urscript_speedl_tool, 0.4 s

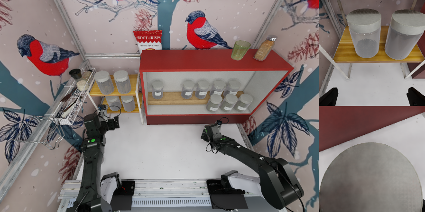R 355 797 415, 31 72 62, 91 -3 -42, 91. L -292 626 443, -1 44 90, 100 0 1, 92. Camera 883, 0 76 65, 100 0 0

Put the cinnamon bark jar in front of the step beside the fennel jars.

speedl(in_tool([0.000, 0.003, 0.037, 0.00, 0.00, 0.00]), a=5) # right
rq_move(0) # right
speedl(in_tool([0.000, 0.000, 0.000, 0.00, 0.00, 0.00]), a=5) # left
rq_move(0) # left
